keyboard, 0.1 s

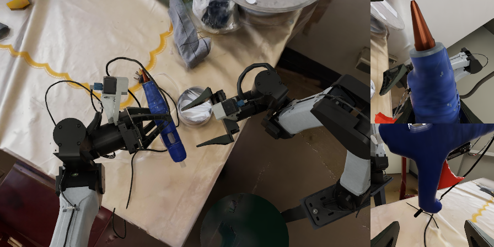R 19 904 268, -93 1 -38, -38 -18 91, 87. L -44 787 253, 92 1 39, 23 -83 -50, 50. Camera 1055, 0 96 29, 100 0 0

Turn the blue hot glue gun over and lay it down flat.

R> d1 w1 x1 L> x42
